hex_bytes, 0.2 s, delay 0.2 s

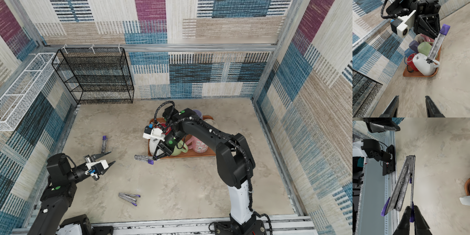R -99 721 378, -66 63 -40, 10 60 79, 6. L -282 703 367, 74 22 63, 38 64 -66, 39. Camera 883, -1 77 64, 100 2 0

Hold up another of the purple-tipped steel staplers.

800800800800800800FFF7FC85D86F77F87F896904
